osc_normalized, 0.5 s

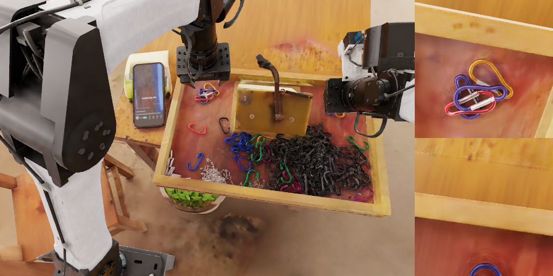R 415 -181 36, 51 9 -85, 15 -99 -1, 40. L 399 103 67, 7 2 -100, 18 -98 -1, 52. Camera 62 7 558, 38 14 -91, 16 -98 -8

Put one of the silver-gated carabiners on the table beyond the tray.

[0.015, 0.000, -0.038, 0.000, 0.000, 0.000, 0.17, 0.000, 0.000, 0.000, 0.000, 0.000, 0.000, -0.09]
